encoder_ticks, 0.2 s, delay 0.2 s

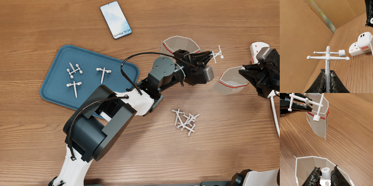R joints -30 92 58 -36 -55 -67, 346 -286 156, 58 62 -54, 73 -68 1, 9. L joints -42 125 64 58 19 43, 396 -176 165, 48 -87 -4, -67 -34 -66, 4. Camera 30 40 900, 32 -1 -95, -3 -100 0
1707,3093,2706,1637,1417,1285,9,1572,3468,2781,2708,2269,2533,4

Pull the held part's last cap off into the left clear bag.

1721,3110,2727,1625,1424,1319,28,1572,3468,2781,2709,2269,2533,0
